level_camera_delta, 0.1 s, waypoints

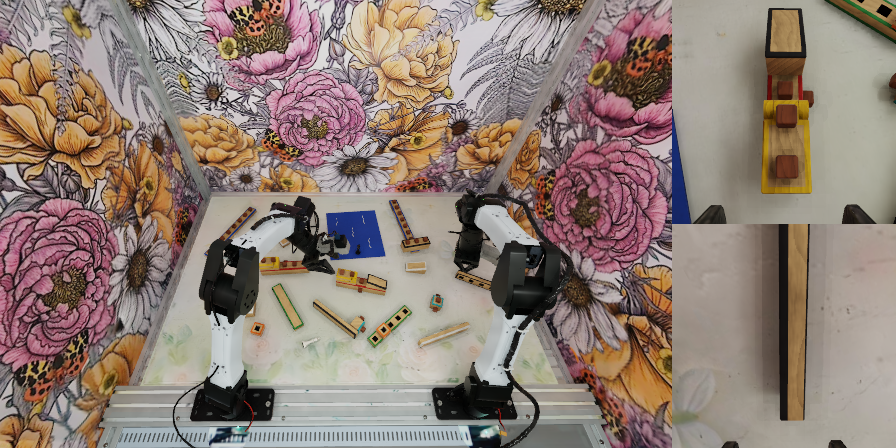R 418 790 497, 20 98 -7, -41 2 -91, 43. L -2 762 477, 66 73 -16, -21 -2 -98, 54. Camera 866, 1 77 64, 100 -1 0

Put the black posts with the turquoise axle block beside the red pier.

R506506491495502497499 L501500499500500499501
